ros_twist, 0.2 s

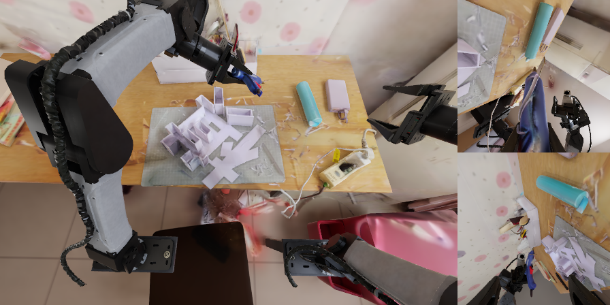R 322 -336 959, 75 46 -48, -57 6 -82, 72. L 427 -35 938, -3 -84 -54, 42 -50 76, 25. Camera 56 -1 1291, 40 1 -92, 2 -100 -1

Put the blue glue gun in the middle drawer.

right_twist: {linear: {x: 0.017, y: 0.094, z: 0.042}, angular: {x: 0.31, y: 0.02, z: 0.03}}
right_gripper: {position: 0.072}
left_twist: {linear: {x: 0.009, y: -0.115, z: -0.007}, angular: {x: -0.19, y: 0.11, z: 0.01}}
left_gripper: {position: 0.000}
